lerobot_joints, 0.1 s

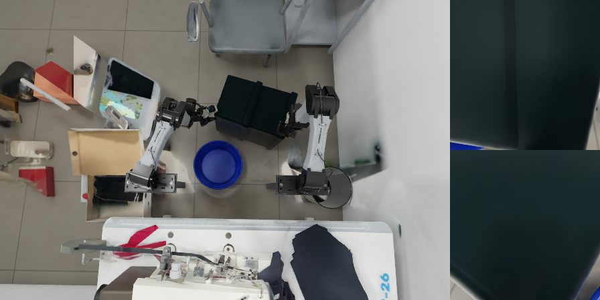R joints 165 196 105 39 45 40, -403 -75 373, -24 80 -55, 95 30 2, 40. L joints 177 162 61 11 -9 14, -290 302 435, -2 -15 -99, 30 94 -15, 0. Camera 18 -6 1705, -16 0 -99, -2 100 0
{"right_j1.pos": 164.8, "right_j2.pos": 196.1, "right_j3.pos": 105.4, "right_j4.pos": 39.5, "right_j5.pos": 44.5, "right_j6.pos": 40.3, "right_grip.pos": 43, "left_j1.pos": 176.5, "left_j2.pos": 161.5, "left_j3.pos": 61.3, "left_j4.pos": 11.0, "left_j5.pos": -9.1, "left_j6.pos": 14.4, "left_grip.pos": 0}

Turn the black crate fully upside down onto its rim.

{"right_j1.pos": 162.8, "right_j2.pos": 193.7, "right_j3.pos": 104.8, "right_j4.pos": 42.3, "right_j5.pos": 49.9, "right_j6.pos": 40.0, "right_grip.pos": 42, "left_j1.pos": 175.1, "left_j2.pos": 162.9, "left_j3.pos": 61.5, "left_j4.pos": 11.7, "left_j5.pos": -6.7, "left_j6.pos": 13.5, "left_grip.pos": 0}
